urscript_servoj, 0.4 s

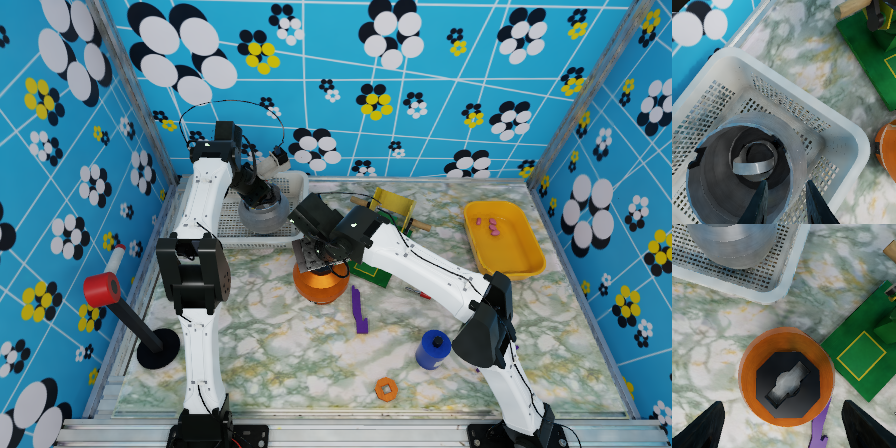R joints 55 129 131 -64 18 31, 351 104 182, 50 19 -85, 34 -94 -2, 85. L joints 1 131 134 -70 24 49, 526 239 174, 36 -40 -84, -80 -60 -5, 29. Camera -126 86 876, 62 -2 -78, -1 -100 2
servoj([0.9585, 2.2469, 2.2849, -1.1255, 0.3065, 0.5399]) # right
rq_move(18) # right
servoj([0.0090, 2.2798, 2.3363, -1.2131, 0.4275, 0.8591]) # left
rq_move(174) # left

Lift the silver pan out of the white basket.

servoj([0.9571, 2.2335, 2.2422, -1.1556, 0.2959, 0.5352]) # right
rq_move(16) # right
servoj([0.0110, 2.2854, 2.3333, -1.2265, 0.4283, 0.8613]) # left
rq_move(173) # left
